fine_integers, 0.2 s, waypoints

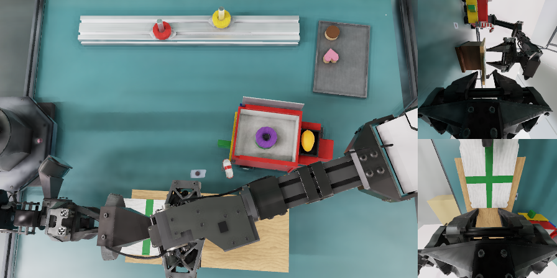R -175 54 113, -1 0 -100, 100 -3 -1, 53. L -167 186 102, -4 -100 0, 0 0 100, 39. Camera -167 -9 796, 23 4 -97, 1 -100 -4
-17489,5427,11251,-22510,-21864,132,5308,-16699,18556,10191,15708,-354,-319,3890

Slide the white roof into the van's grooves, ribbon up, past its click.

-17477,4427,13251,-22490,-21858,128,5292,-16718,18536,10218,15737,-371,-306,0
